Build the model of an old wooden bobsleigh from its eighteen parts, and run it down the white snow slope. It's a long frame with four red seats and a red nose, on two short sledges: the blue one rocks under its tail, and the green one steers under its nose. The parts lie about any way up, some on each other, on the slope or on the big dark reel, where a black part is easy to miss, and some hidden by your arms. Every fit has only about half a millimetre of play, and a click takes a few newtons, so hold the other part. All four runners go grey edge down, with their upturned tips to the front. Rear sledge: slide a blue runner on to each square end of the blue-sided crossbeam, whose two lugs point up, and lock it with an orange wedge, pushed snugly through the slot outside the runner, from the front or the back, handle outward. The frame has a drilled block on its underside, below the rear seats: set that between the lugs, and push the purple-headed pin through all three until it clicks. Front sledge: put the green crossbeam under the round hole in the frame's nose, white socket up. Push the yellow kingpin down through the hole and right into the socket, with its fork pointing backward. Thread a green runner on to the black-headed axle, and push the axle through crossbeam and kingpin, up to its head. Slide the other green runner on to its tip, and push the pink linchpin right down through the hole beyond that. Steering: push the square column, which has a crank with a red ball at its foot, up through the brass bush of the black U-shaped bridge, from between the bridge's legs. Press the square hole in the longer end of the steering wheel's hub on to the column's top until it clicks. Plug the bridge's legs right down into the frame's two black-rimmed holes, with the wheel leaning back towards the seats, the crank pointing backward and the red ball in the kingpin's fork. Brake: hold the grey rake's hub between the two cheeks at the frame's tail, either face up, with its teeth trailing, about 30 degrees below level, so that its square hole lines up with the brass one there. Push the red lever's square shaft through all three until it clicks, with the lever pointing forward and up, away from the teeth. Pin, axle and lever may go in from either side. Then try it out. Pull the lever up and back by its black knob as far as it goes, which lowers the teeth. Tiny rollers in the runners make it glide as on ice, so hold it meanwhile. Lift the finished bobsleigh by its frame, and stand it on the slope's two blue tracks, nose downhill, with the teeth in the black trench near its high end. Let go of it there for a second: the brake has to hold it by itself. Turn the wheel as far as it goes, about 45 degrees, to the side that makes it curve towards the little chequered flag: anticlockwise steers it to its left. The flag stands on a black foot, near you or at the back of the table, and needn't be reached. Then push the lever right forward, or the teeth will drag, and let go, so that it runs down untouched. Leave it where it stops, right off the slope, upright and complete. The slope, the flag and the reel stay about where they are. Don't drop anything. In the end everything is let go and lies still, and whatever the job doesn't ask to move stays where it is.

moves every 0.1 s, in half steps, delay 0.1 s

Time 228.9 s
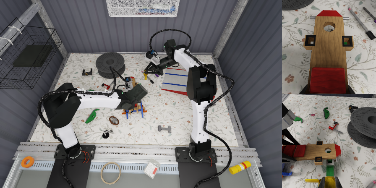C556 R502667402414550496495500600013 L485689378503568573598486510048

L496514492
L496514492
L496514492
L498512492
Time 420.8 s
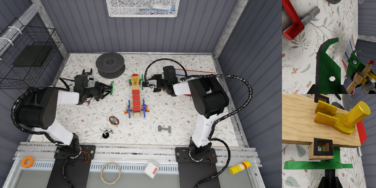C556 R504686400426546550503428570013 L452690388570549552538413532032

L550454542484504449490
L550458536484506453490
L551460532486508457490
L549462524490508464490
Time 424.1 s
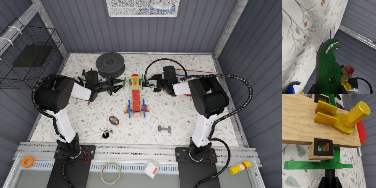C556 R504686400426546550503428570013 L471684396586527543503413549032

L498502506498494502490
L498502506498494502490
L498502506
L498502504
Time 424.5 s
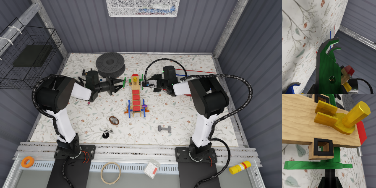C556 R504686400426546550503428570013 L471685396586527544503413549032

hold
hold
hold
hold
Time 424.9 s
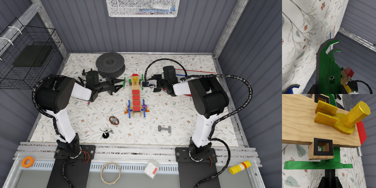C556 R504686400426546550503428570013 L471685397585528545502413549032

hold
hold
hold
hold
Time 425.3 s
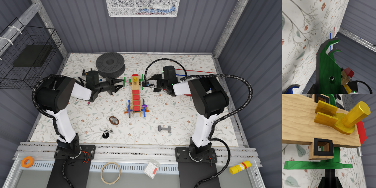C556 R504686400426546550503428570013 L471685397585528545502413549032

hold
hold
hold
hold
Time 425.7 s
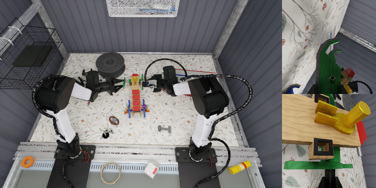C556 R504686400426546550503428570013 L471685396585528545502413550032

hold
L500496500
L502494500
L502494500
L504494500
L504496500
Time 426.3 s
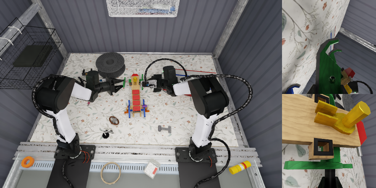C556 R504686400426546550503428570013 L471685396585528545502414550032

L504496500
L504496502
L506496502
L506496502
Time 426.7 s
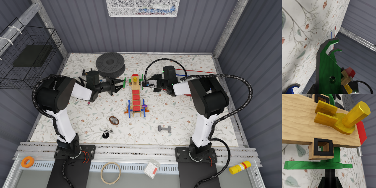C556 R504686400426546550503428570013 L472685396585529545503414550032

L506496502
L506496502
L504496502
L504496502
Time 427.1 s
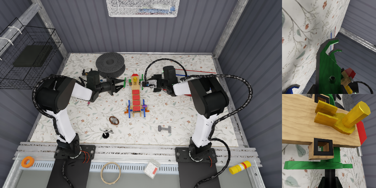C556 R504686400426546550503428570013 L472685396584529545502414550032

L504496500
L502496500
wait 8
L508498500
L516498499
L520498501
L524498501
L516500503
L510502504
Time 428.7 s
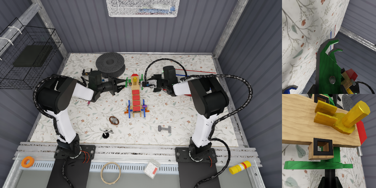C556 R503686400426545549503428570013 L475685396585529545503414550032

L508502504
L508502504
L510502504
L512502503
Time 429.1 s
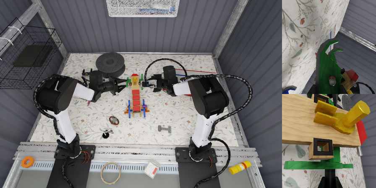C556 R503686400425545549503428569013 L476685396584529545503414550032

L514502503
L512502503
L510502502
L508502502
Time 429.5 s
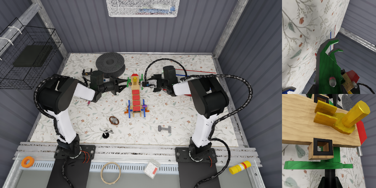C556 R503686400426545550503428569013 L477685396584529546502414550032

L508502502
L508502502
L508502502
L506502500
L506500498
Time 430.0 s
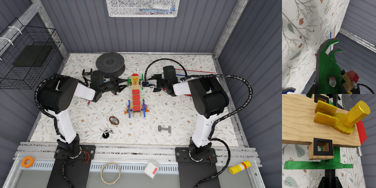C556 R504686400426545550503428569013 L477685397584529546502414550032

L506500498
L504500498
L504498498
L504498496
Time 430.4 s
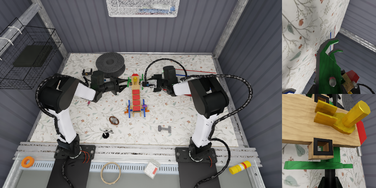C556 R504686400427546550503428569013 L477685397584529546502413550032

L504498496
L502498498
L502498498
L502498498
L502498498
L500498498502502500523
L496498500502500500523
L494498500502500500520
R498496500 L482508509498494502500
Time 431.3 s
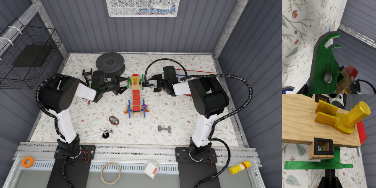C556 R504687400427546550503429570013 L479684396586527544503413548053

R498494500 L475516515494488504500
R498494500 L473518517494488506500
R498494502 L471520517492486506500
R498494500 L471522517492486506500
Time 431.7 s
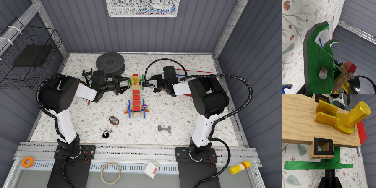C556 R504687400427547550503429570013 L481682395588524541503412547054

R498494500 L475522515492486506500
R498494500 L477520513492488506500
R498494502 L482518509494490504500
R498494502 L490514502496494504500
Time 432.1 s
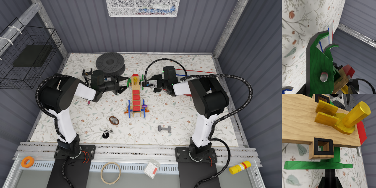C556 R504687400427547550503429570013 L478683396586526544502412548054

R498494502 L496510498
R498494500 L498508496
R498494500 L500506494
R498496500 L500504494
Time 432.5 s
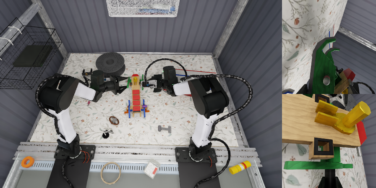C556 R504687400427546550503429570013 L478684397585527546502413549054

R498496500 L500504494
L502502496
hold
hold
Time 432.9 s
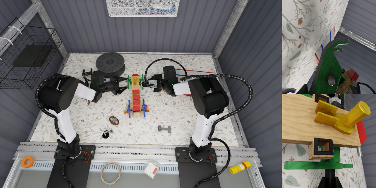C556 R504686400427546550503428570013 L477685397584528546502413549054

hold
hold
L488494491
L473490483500502498500
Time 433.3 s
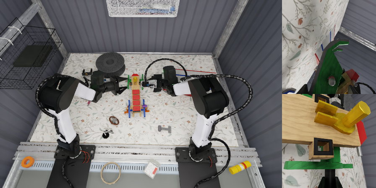C556 R504686400426546550503428570013 L477685397584528546502413549054

L453480486500500504500
L444464497504500508500
L449458516505500522500
L457466530504498536500
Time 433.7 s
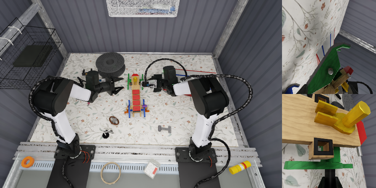C556 R504686400426546550503428570013 L470683396582531548504413549054

L462482536500500546500
L455496534498498552500
L443520521495500556500
L438534511491502558500
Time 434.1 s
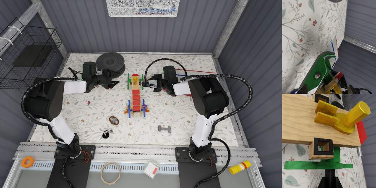C556 R504686400426546550503428570013 L464678402575544550521414546054

L436536503491506558500
L436536499491510558500
L436540491489514559500
L433546485485516559500
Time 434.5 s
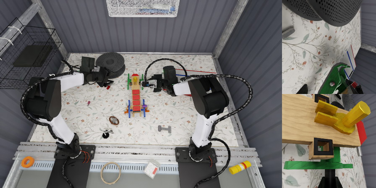C556 R504686400426546550503428570013 L456681404562563547544423546054

L433548475481520557500
L431546469478522555500
L430540463476526553500
L432536459476528551500
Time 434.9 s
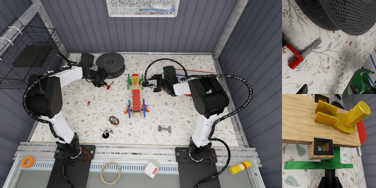C556 R504686400426546550503428570013 L447686402547580538566440544054

L434530455474530547500
L434526449472532545500
L433520445470534543500
L433516441468536541500
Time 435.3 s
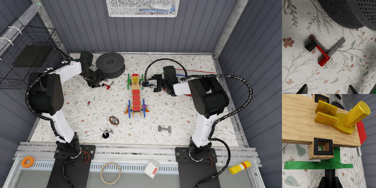C556 R504686400426546550503428570013 L440689399535590527582457538054

L433510435466538540500
L433506431464540536500
L435502427461540534500
L435498425459540534500
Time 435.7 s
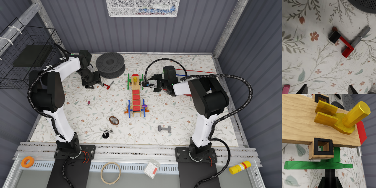C556 R504686400426546550503428570013 L430690392520597510595478524054

L436496423457542530500
L438494421455542528500
L442498423457540522500
L447500424457536520500
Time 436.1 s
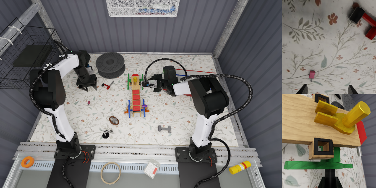C556 R504686400426546550503428570013 L423689385508599494600492506054

L461500440467526514500
L472508453472516511500
L480516463478510509500
L482522463480506507500
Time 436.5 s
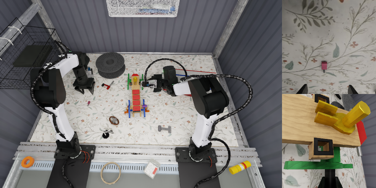C556 R504686400426546550503428570013 L418690380501599484600498493054

L484528463480504507500
L484526465482502505500
L487524471484502505500
L487524473484500505500
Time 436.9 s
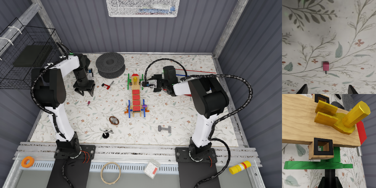C556 R504686400426546550503428570013 L418693378500598482600498490054

L489524472486498505500
L489522472486498505500
L489516474486498505500
L489510476486498505500
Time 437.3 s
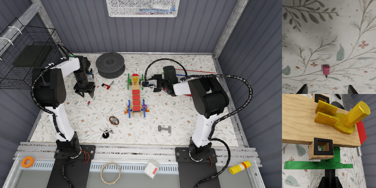C556 R504686400426546550503428570013 L417696377500598481599498490054

L489508476486498505500
L489508474484498505500
L489508474484498505500
L491506474486498505500
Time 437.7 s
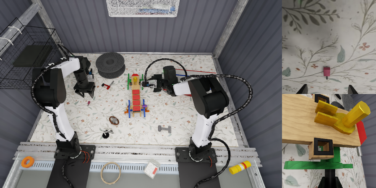C556 R504686400426546550503428570013 L417696377499598481599499490054

L493500478488498503500
L497496484492498502500
L500498490
hold
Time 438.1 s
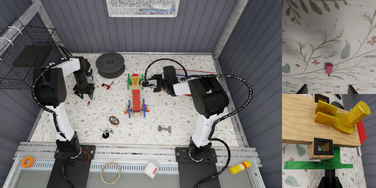C556 R504686400426546550503428570013 L416697375498597476599500490054

hold
hold
L502498504
L502498504
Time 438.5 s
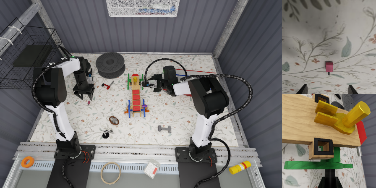C556 R504686400426546550503428570013 L416697374498597474600500490054

L502498504
L502498504
L500498504
L500498504
hold
L500498504502502500477
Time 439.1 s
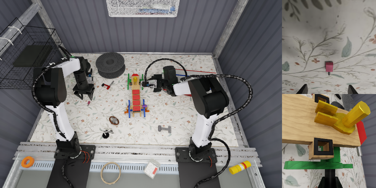C556 R504686400426546550503428570013 L416697374498597474600500491054

L500498504502502500477
L504510502502502500488
L506520502
L504520502
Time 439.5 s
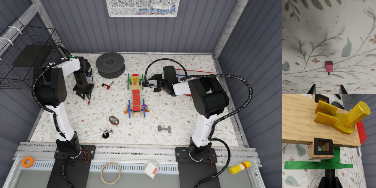C556 R504686400426546550503428570013 L416697374498597475600500491032

L502518498
L502514494
L502520492
L502524490
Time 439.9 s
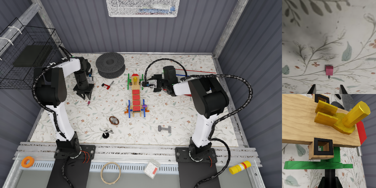C556 R504686400426546550503428570013 L416698375498597476600500491032

L502524490
L502524492
L502526494
L502524492
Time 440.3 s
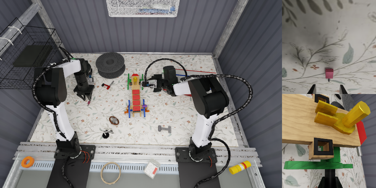C556 R504686400426546550503428570013 L416700374498597475600500491032

L504526490
L502526492
L502524492
L502520494
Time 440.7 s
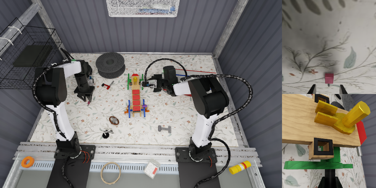C556 R504686400426546550503428570013 L416702373498597475600500491032

L504516494
L502514494
L502512492
L502512492
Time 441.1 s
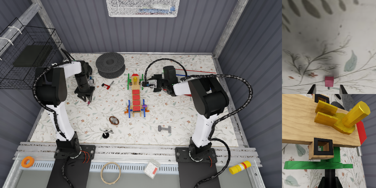C556 R504686400426546550503428570013 L416703374498597476600500491032

L504512490
L504510494
L502504498
hold
